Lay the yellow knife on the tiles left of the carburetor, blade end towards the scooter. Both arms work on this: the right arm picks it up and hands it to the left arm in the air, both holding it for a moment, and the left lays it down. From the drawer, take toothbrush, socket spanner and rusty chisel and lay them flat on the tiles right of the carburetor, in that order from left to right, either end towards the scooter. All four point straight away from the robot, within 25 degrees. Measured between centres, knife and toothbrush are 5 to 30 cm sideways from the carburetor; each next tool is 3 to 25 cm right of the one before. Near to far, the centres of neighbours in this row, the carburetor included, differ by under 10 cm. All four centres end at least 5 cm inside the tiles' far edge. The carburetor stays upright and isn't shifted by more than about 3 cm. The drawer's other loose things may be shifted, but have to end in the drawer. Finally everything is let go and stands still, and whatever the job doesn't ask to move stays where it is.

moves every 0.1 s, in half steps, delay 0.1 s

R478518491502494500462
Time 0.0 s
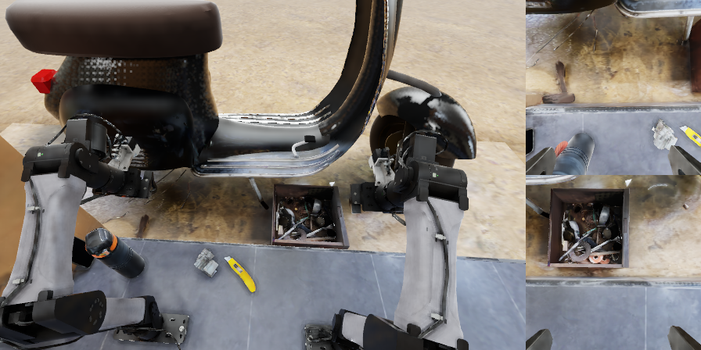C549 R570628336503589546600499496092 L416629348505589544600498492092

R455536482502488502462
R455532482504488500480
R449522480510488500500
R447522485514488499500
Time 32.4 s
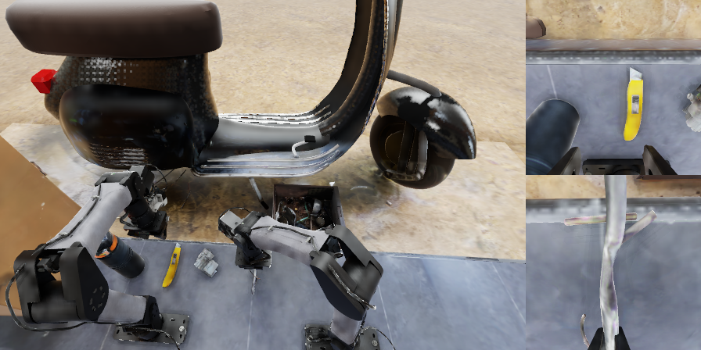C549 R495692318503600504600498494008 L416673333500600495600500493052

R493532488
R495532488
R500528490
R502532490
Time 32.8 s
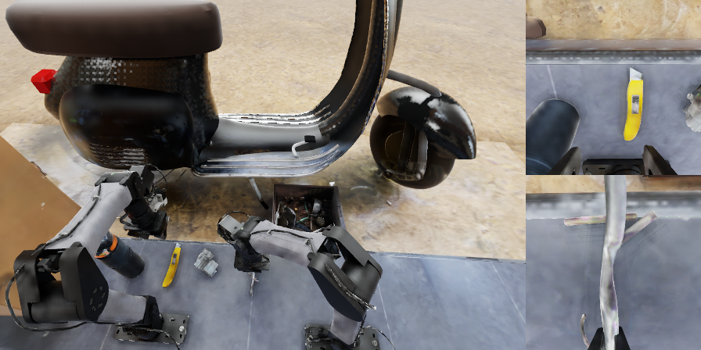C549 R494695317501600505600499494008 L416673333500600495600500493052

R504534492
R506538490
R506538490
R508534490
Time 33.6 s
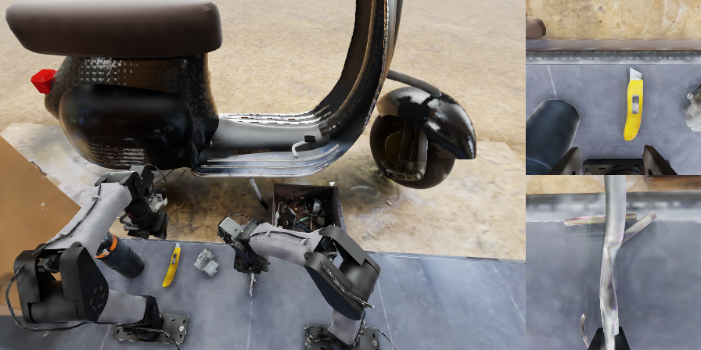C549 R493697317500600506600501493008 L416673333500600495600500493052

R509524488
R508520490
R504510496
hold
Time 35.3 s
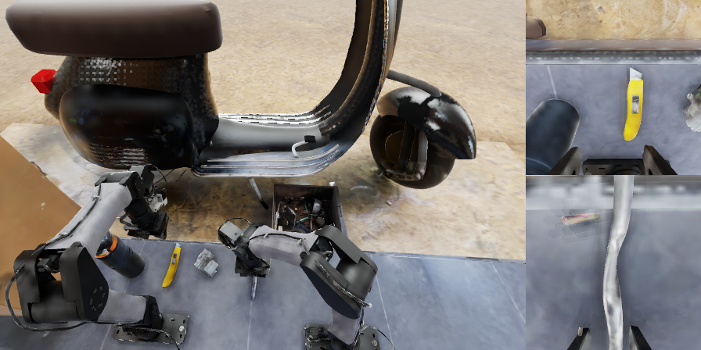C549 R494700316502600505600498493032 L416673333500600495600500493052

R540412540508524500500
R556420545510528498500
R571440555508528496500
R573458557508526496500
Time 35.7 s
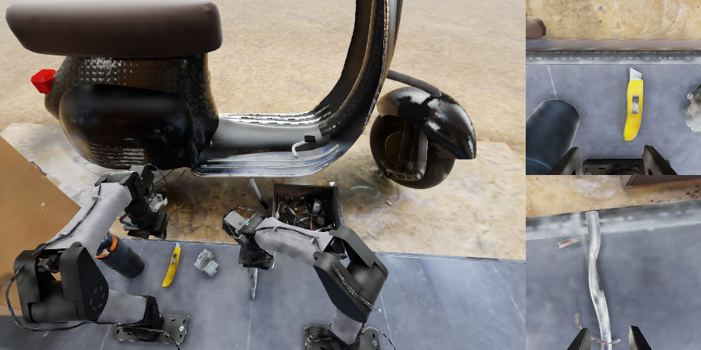C549 R499692320504600507599497484032 L416673333500600495600500493052

R575466560508524496500
R554470543508514498500
R554470543508512498500
R558470547508510498500
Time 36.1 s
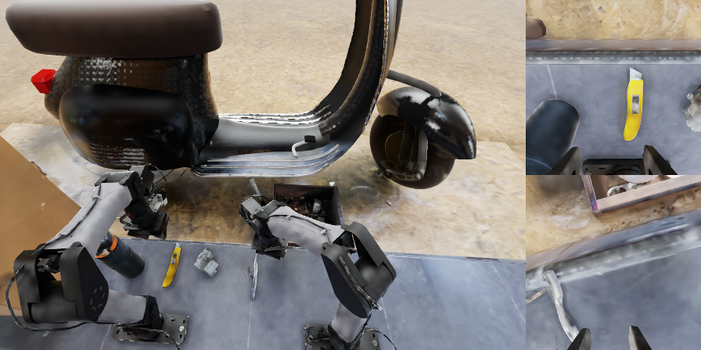C549 R509691328508599508595495470032 L416673333500600495600500493052

R571472557510514498500
R556472545510510500500
R552474548510508500500
R553474554510510500500
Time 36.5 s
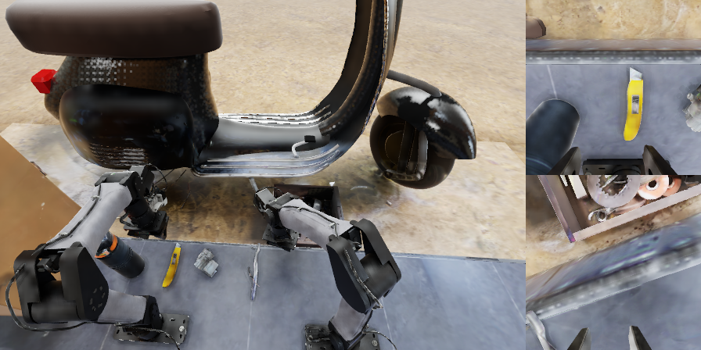C549 R518691335511599509592493461032 L416673333500600495600500493052

R565474565512514499500
R549474556512510499500
R545476562514508499500
R547480568514510499500
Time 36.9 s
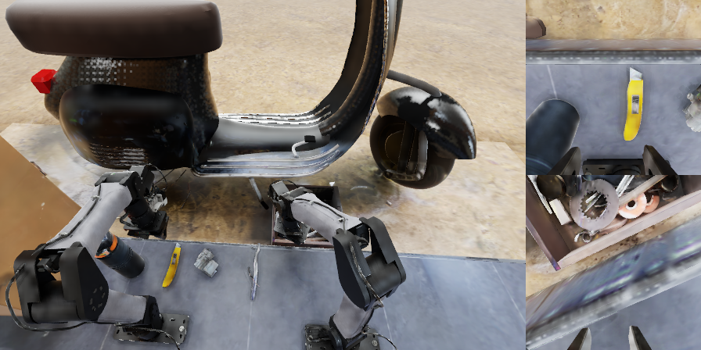C549 R528690340514599509588492453032 L416673333500600495600500493052

R560482579514514499500
R549486566512510497500
R549488562510510498500
R553488566510510496500
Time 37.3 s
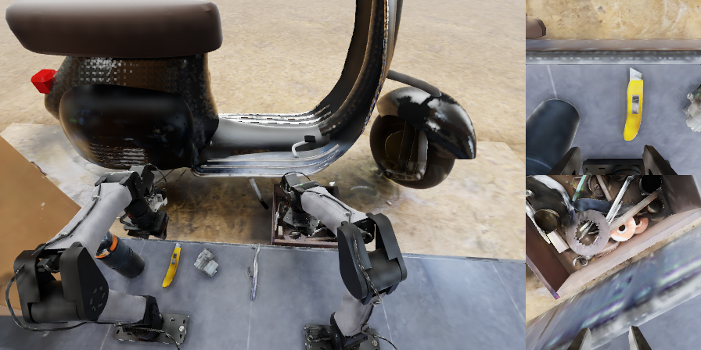C549 R536689348516598512583493445032 L416673333500600495600500493052

R564488577512514495500
R553488564510510496500
R553494562510512496500
R555498565512514495500
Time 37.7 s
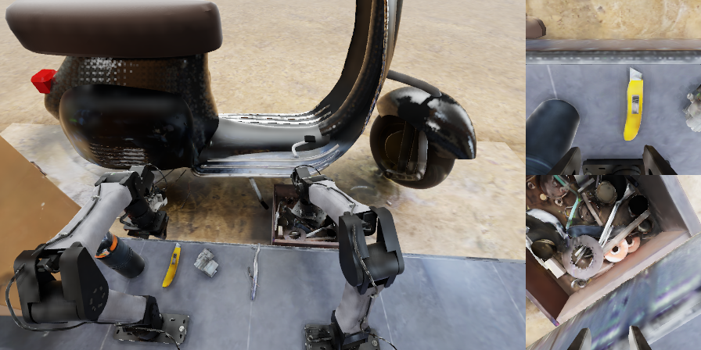C549 R544690355518597512579493438032 L416673333500600495600500493052

R566504575512518495500
R572522575514522493500
R563536571516524493500
R555548565516526493500
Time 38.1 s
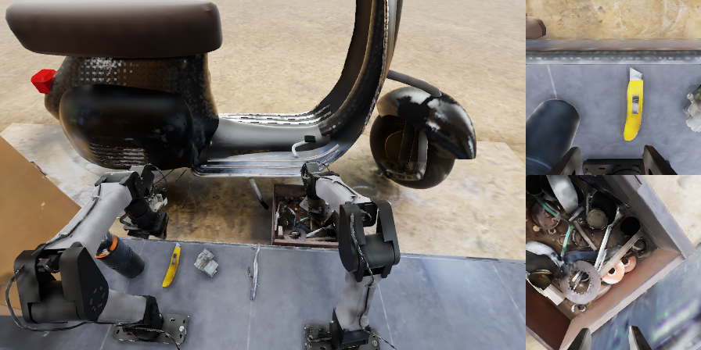C549 R553694362522597512572492431032 L416673333500600495600500493052

R543558558518528493500
R533566553520528493500
R526572545520530493500
R522580531516528495500
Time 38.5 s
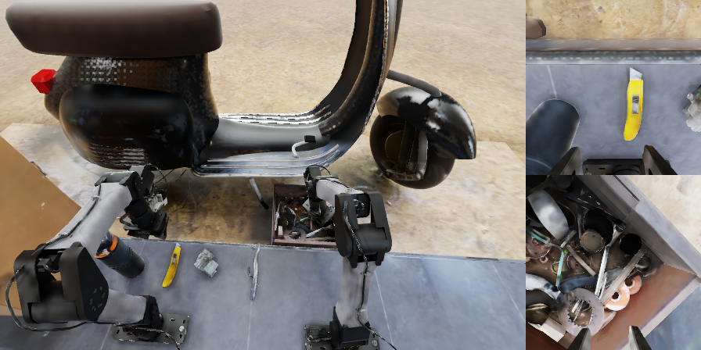C549 R557704368527595514563493423032 L416673333500600495600500493052

R519582519514526495500
R515572517512524495500
R513556517512522495500
R513540517512518495500
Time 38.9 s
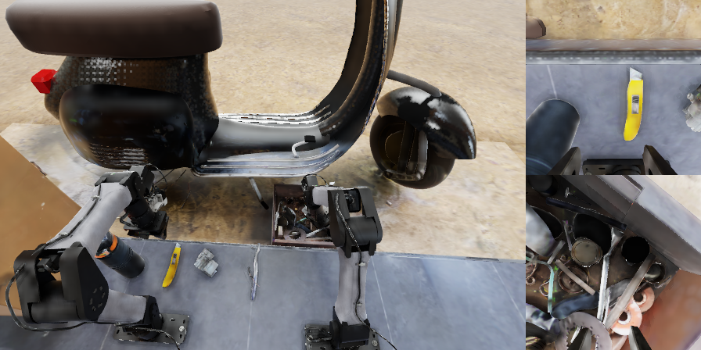C549 R559717369530594513554495416032 L416673333500600495600500493052

R513532513510514496500
R510530510508512496500
R510530506506510498500
R508528504504508498500
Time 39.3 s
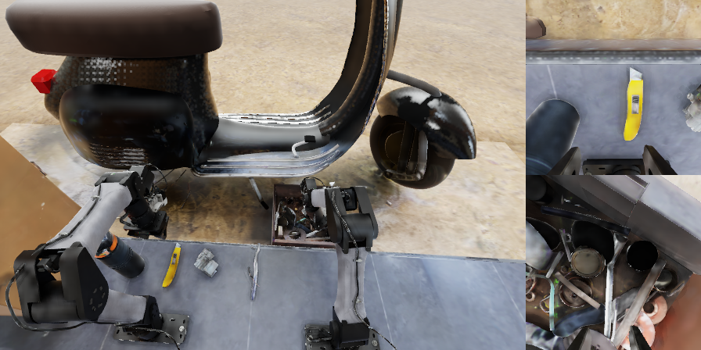C549 R559721371532594516549498413032 L416673333500600495600500493052

R508526502502508498500
R508526504502508496500
R508526502502508496500
R506520504502506496500
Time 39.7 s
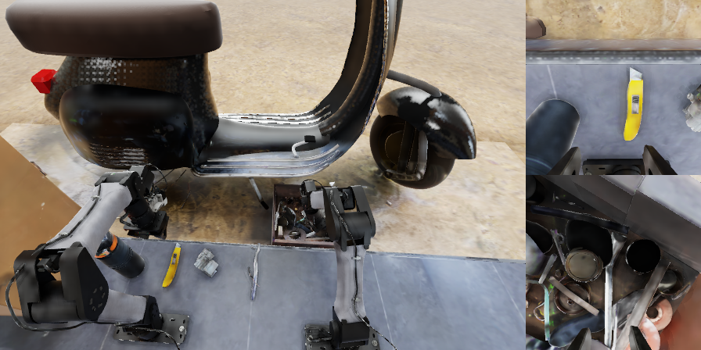C549 R560725371532593515546498411032 L416673333500600495600500493052

R506512506
R504508506
R504506506
R504506504
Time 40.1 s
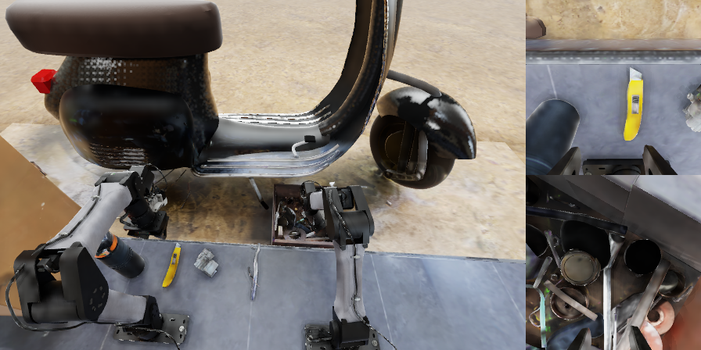C549 R560726371533593515545498411032 L416673333500600495600500493052

R504506504
R502504504
R502502504
R500498506
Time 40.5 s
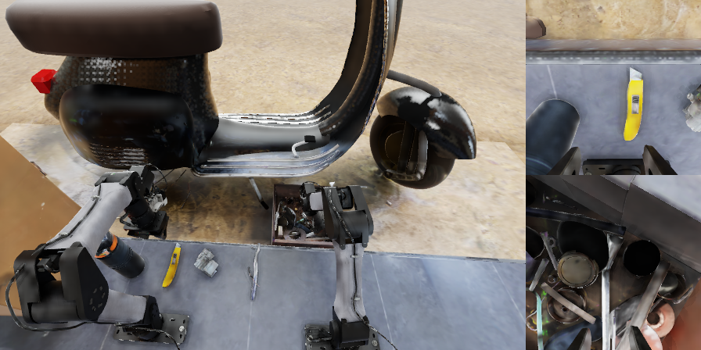C549 R560727371534593515544498410032 L416673333500600495600500493052

R500498506
R500498506
R498498504
R500498504
R500498504
R500498504
R500498504
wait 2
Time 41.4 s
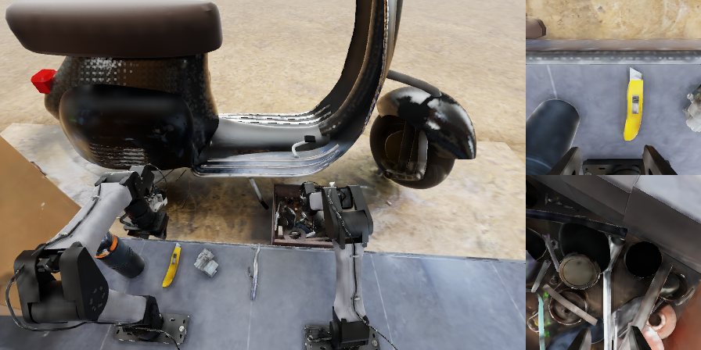C549 R561727371534593515544498410032 L416673333500600495600500493052

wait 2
R500520506
R502538510
R502540508
R504538504
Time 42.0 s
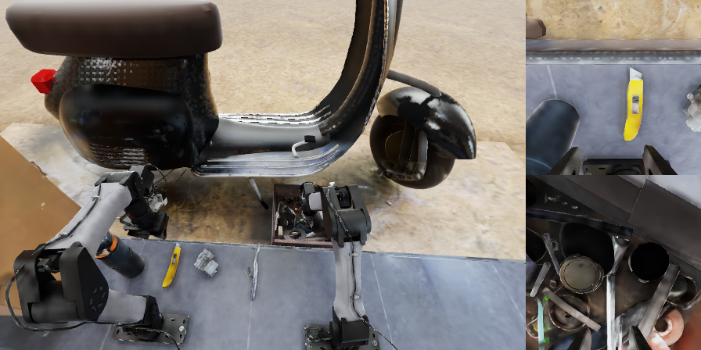C549 R561731372534593515544498410032 L416673333500600495600500493052

R504528506
R506526510
R506520508
R506518506
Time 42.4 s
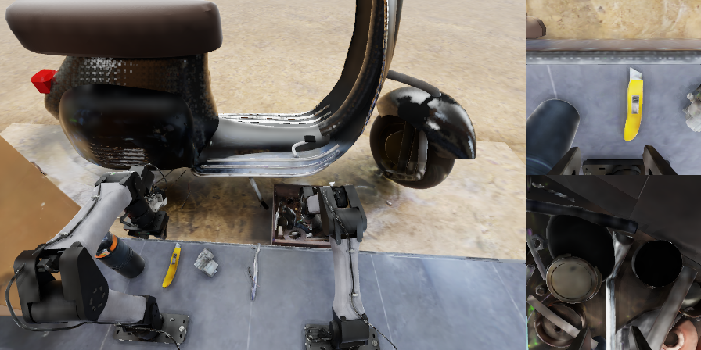C549 R561736372535593515544498410032 L416673333500600495600500493052

R504516504
R504514504
R506516502
R506516502
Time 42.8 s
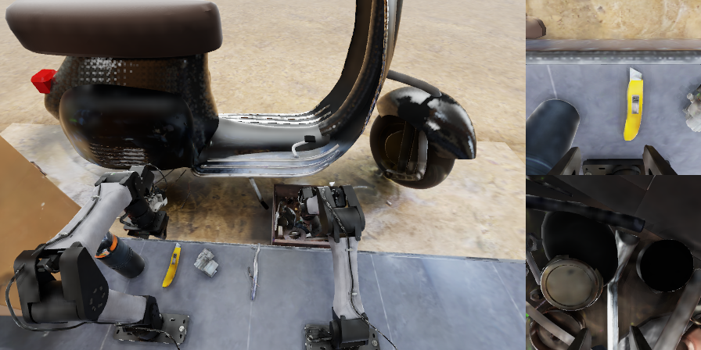C549 R561739373535593515544498410032 L416673333500600495600500493052

R506516502
R506510502
R506506502
R506502502
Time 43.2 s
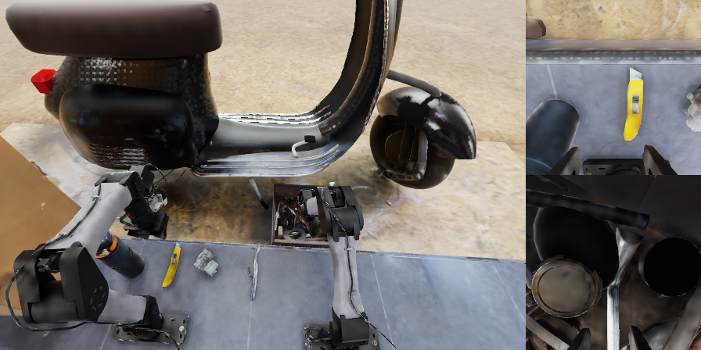C549 R561741373535593515544498410032 L416673333500600495600500493052

R506502500
R506502498
R506502498
R506502498
R506502498
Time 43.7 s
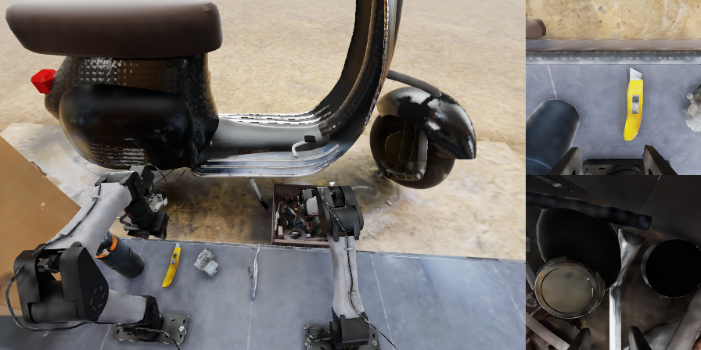C549 R561740373535593516544499410032 L416673333500600495600500493052

R504502498
R502502496
R498502496
R498502496
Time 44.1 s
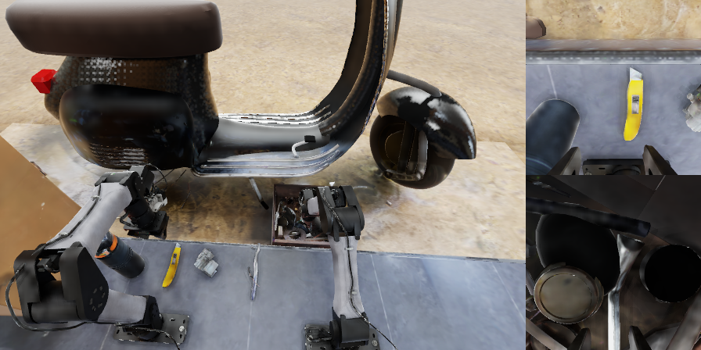C549 R561740373535592516544499410032 L416673333500600495600500493052

R498502496
R498502496
R498502496
hold
R498502496
hold
hold
R498502496
R498502496
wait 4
R500502496500500500468
R500502498500500500468
R500502498500500500488
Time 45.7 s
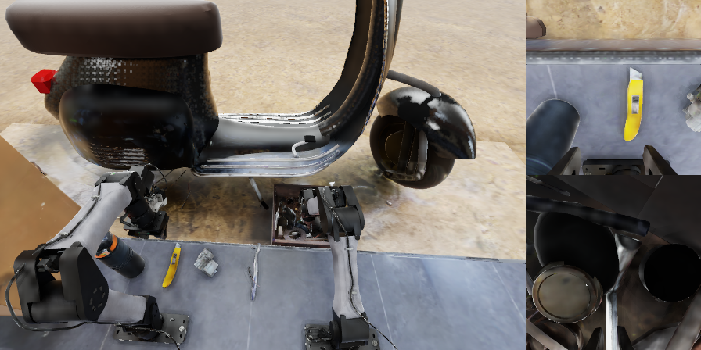C549 R561741373535593515545498410011 L416673333500600495600500493052

R498500500500500502492
R498500502500500502492
R498500502500500502492
R498476502
R498452502
R498416502
R498380502
R502360506
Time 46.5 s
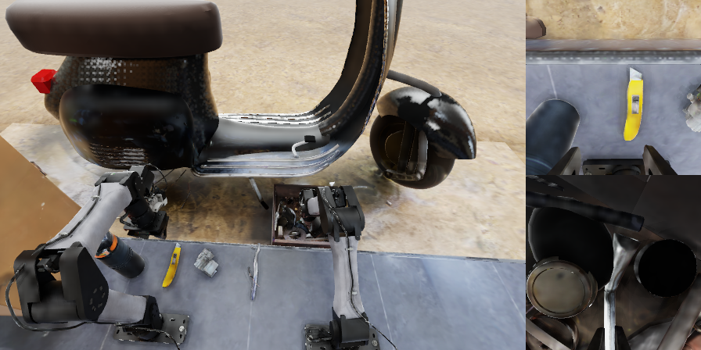C549 R561739372533593513545497411009 L416673333500600495600500493052

R505356514508500498492
R507392512506500496492
R506426508
R506450506
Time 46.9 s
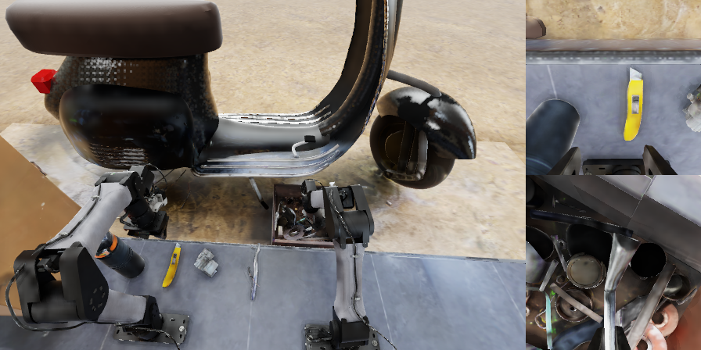C549 R560726372532594514545498411009 L416673333500600495600500493052

R506452510
R507452516506502496492
R507452518508502496492
R505452522510502496492
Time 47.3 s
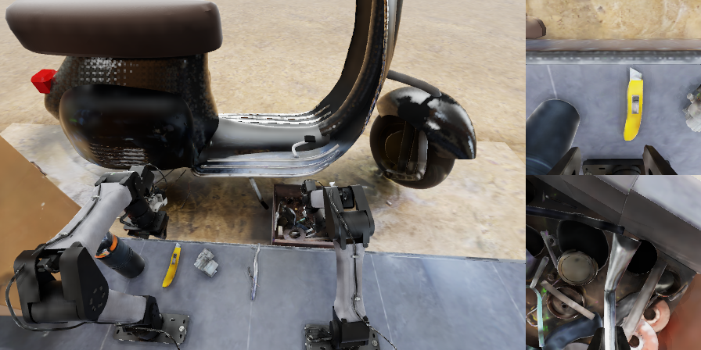C549 R561726370532594511545495411009 L416673333500600495600500493052

R505456524512502497492
R507470522510502496492
R506488510
R506502500
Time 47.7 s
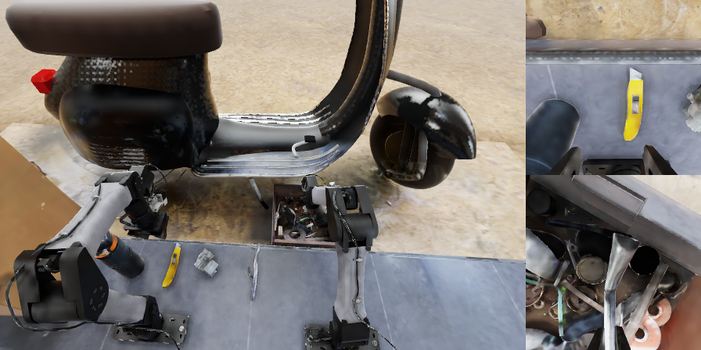C549 R561719373533593516545500411009 L416673333500600495600500493052

R504506496
R502506496
R500508496
R500508496
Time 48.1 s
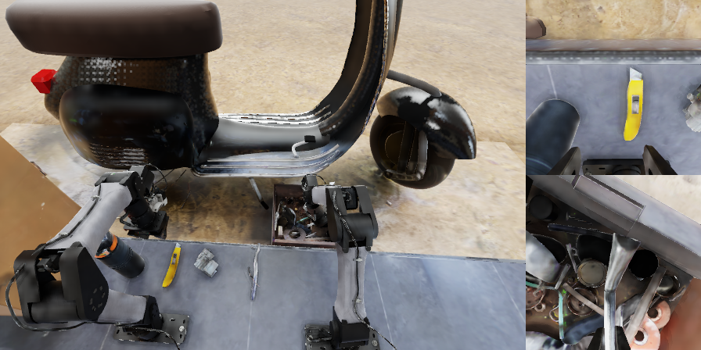C549 R561719374534593516545499411009 L416673333500600495600500493052

R500508496
R500508496
R500508496
R500506496
R500508496
R500506496
R500506498
R500506496
R500506498
R500506496
R498472496498488500492
R498438496498478500492
R492394490498464500492
R486350491500454502492
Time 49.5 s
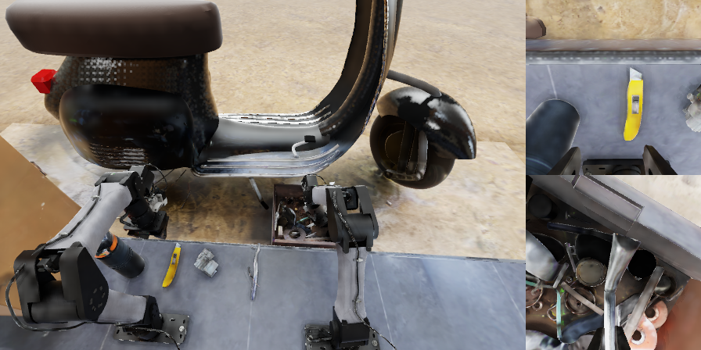C549 R561717373534593516548498412009 L416673333500600495600500493052

R471340479502446504492
R458356462498440504492
R445402437492442502492
R432440423488444503492
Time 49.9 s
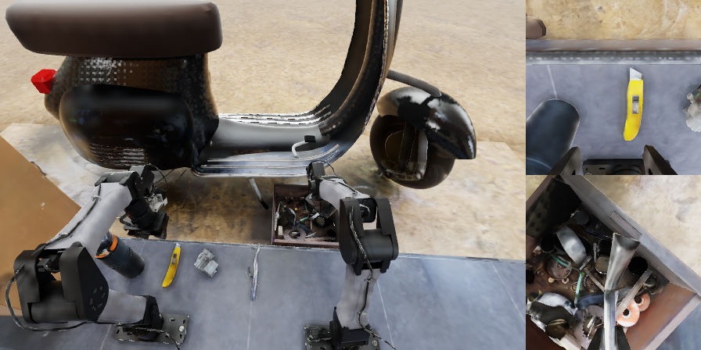C549 R560694372531591527565501424009 L416673333500600495600500493052

R428464425490448504492
R429474429492454504492
R431476433498458506492
R427478433500460506492
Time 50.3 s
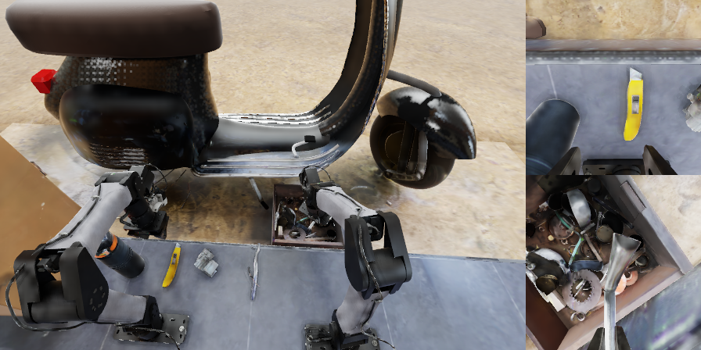C549 R551690360526592528580496440009 L416673333500600495600500493052

R444480453502468506492
R442482455502470508492
R440486451502470506492
R429488437502466508492
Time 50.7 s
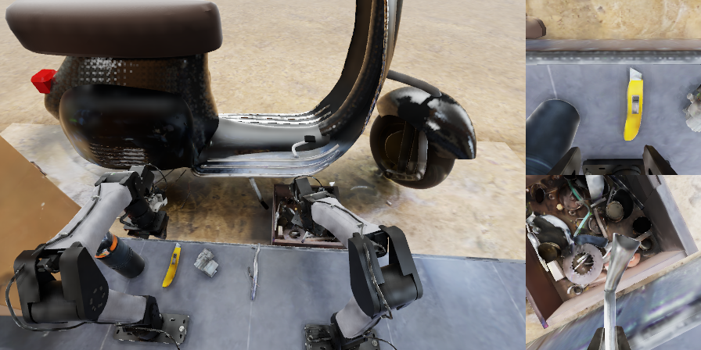C549 R543689351522593530587495452009 L416673333500600495600500493052

R442484455504472508492
R446484455504472508492
R442486451504472508492
R431490435502466506492
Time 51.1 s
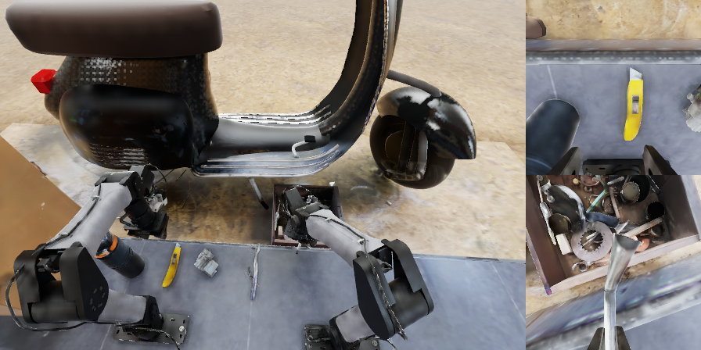C549 R535689342517593533593495463009 L416673333500600495600500493052

R444488453502474508492
R450488452502476508492
R447490446502478506492
R437492431500472506492
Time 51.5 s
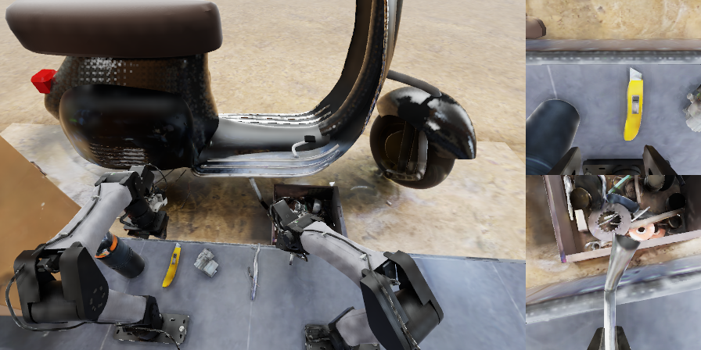C549 R527689334512593535597496478009 L416673333500600495600500493052

R449490448500480506492
R458496450500482506492
R457504446500480504492
R451508438500474504492
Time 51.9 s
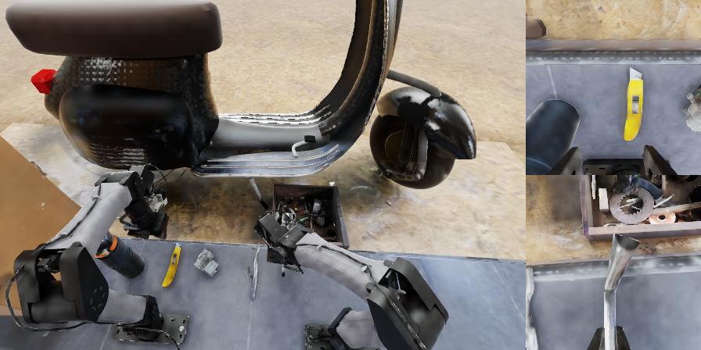C549 R518689326506593536600497491009 L416673333500600495600500493052

R460502454502480506492
R473510473504490508492
R481516487504496508492
R480522491504498508492
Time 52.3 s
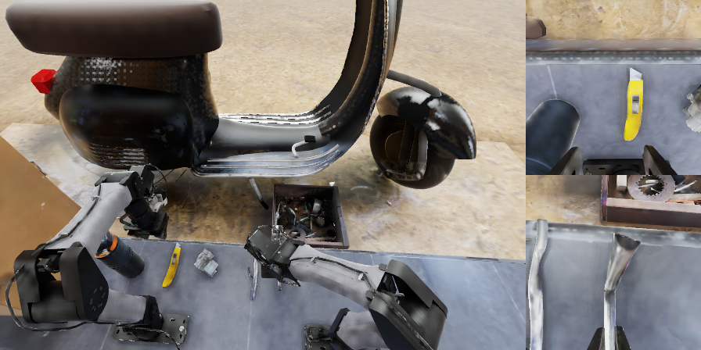C549 R514692318504594535600495502009 L416673333500600495600500493052

R478518497506498508492
R478518499506500508492
R480520499504500506492
R484514501502500506492
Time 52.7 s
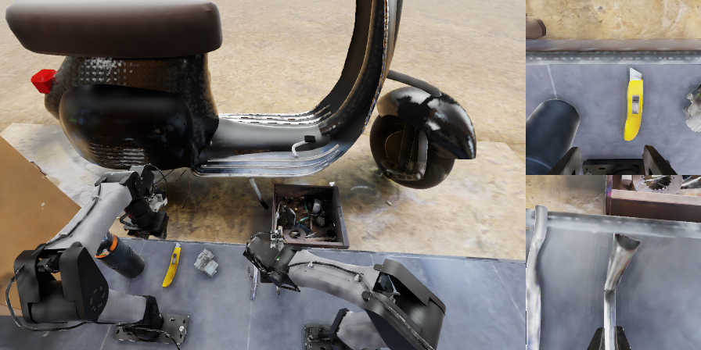C549 R512695316503593536600496502009 L416673333500600495600500493052

R486514503502498506492
R486514505502498506492
R488520503
R488518503
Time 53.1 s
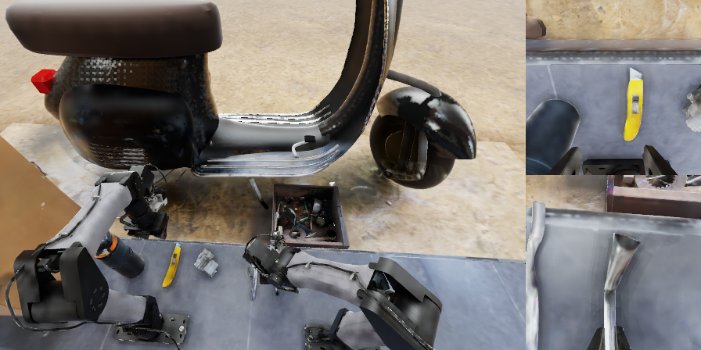C549 R512698316502593536600497502009 L416673333500600495600500493052

R488512503
R488504503
R488502503
R490504500
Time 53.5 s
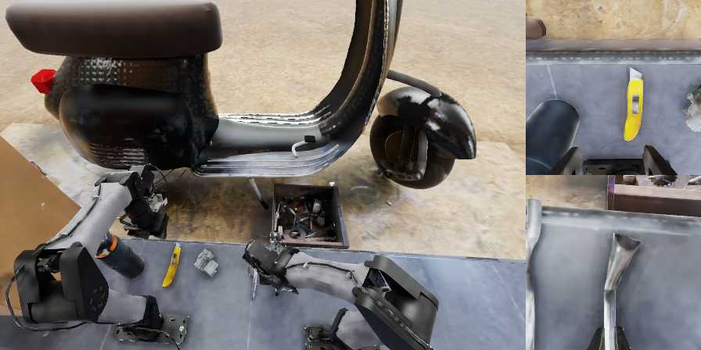C549 R511699316502593537600497502009 L416673333500600495600500493052

R492504500
R494504498
R496502498
R498502496
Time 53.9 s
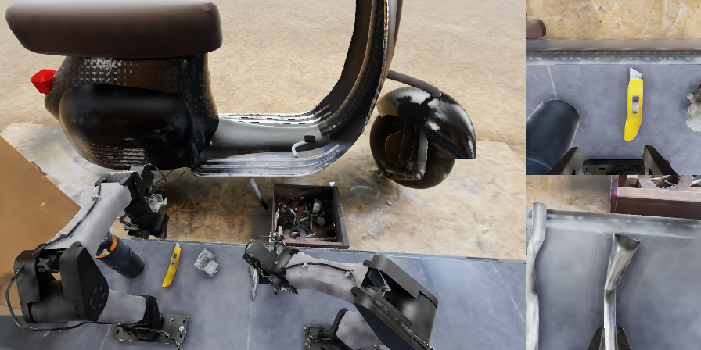C549 R511699317501593538600499502009 L416673333500600495600500493052

R498500496
hold
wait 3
R500500498498500500527
R500500498498500500527
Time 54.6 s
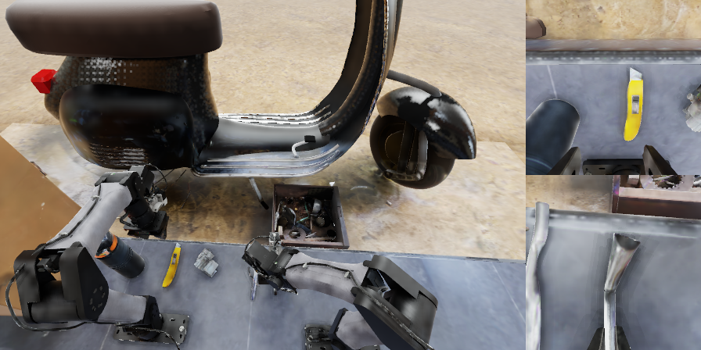C549 R510699317500593538600499502012 L416673333500600495600500493052

R500500498498500500520
hold
hold
hold
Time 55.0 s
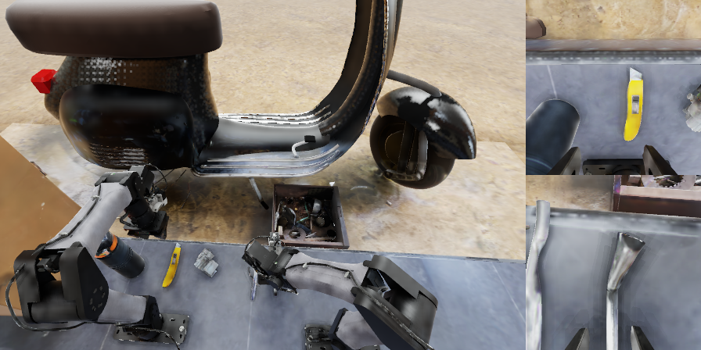C549 R510699316500593537600499502035 L416673333500600495600500493052

R502470502498494498500
R504440502498488498500
R517422517494474496500
R528412533494460498500
R552438546490456494500
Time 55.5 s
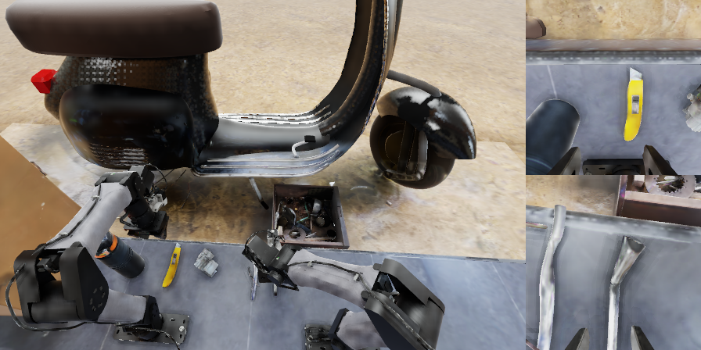C549 R511693318498594535600499509035 L416673333500600495600500493052

R564466547488450493500
R556482537488450493500
R550484542490448496500
R544484550492446498500
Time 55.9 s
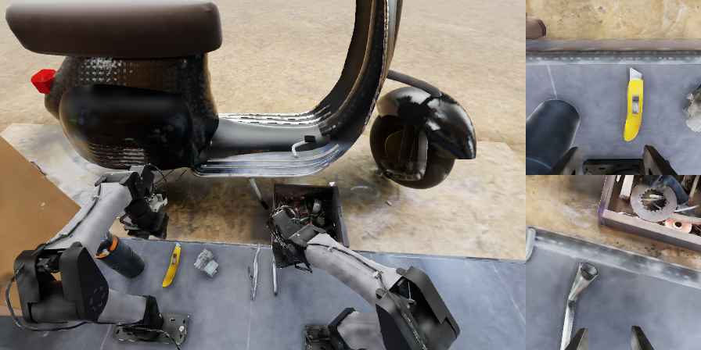C549 R522689326496596528597497524035 L416673333500600495600500493052

R543486552494450498500
R547492554492450498500
R547492552490448498500
R547490552492452500500
